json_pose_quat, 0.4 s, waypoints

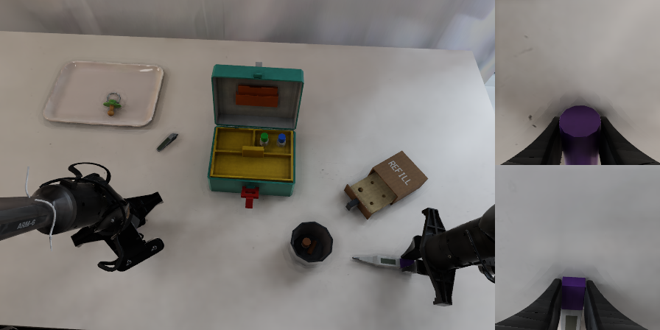R 197 -291 15, 2 24 -97, -100 7 -1, 17. L 247 258 15, 21 14 -97, -56 83 0, 26. Camera 6 10 693, 50 2 -87, 5 -100 1
{"right": {"position": [0.197, -0.291, 0.015], "rotation": [0.092, -0.676, 0.727, 0.081], "gripper": 0.017}, "left": {"position": [0.247, 0.258, 0.015], "rotation": [0.121, -0.291, 0.948, 0.035], "gripper": 0.026}}

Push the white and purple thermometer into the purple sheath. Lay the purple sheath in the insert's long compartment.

{"right": {"position": [0.197, -0.300, 0.065], "rotation": [0.092, -0.675, 0.728, 0.080], "gripper": 0.000}, "left": {"position": [0.239, 0.254, 0.064], "rotation": [0.117, -0.288, 0.950, 0.036], "gripper": 0.000}}
